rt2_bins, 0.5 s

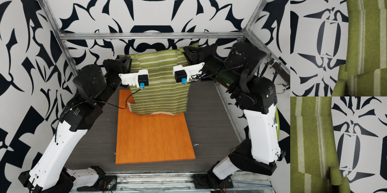R 312 -88 601, 84 54 -5, -4 14 99, 11. L 307 116 569, 89 -44 8, 2 -13 -99, 11. Camera -125 68 897, 62 -2 -78, -2 -100 1

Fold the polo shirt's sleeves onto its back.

0 92 126 112 130 153 129 255 90 127 115 132 154 128 255
